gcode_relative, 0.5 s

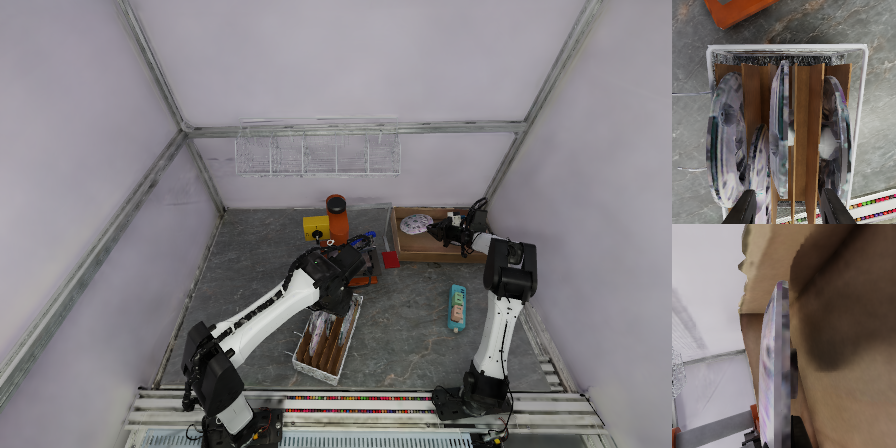R 559 -351 69, 66 65 -38, -28 -25 -93, 6. L 234 45 171, 17 -7 -98, -43 -90 -1, 37. Camera -93 58 882, 66 -5 -75, -10 -99 -2

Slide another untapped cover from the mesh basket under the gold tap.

T1 G91 G1 X0.9 Y2.4 Z-3.6 A0.2 B0.1 C0.4 S0.0
T2 G91 G1 X2.3 Y-0.8 Z-9.6 A0.0 B0.0 C-0.2 S29.3
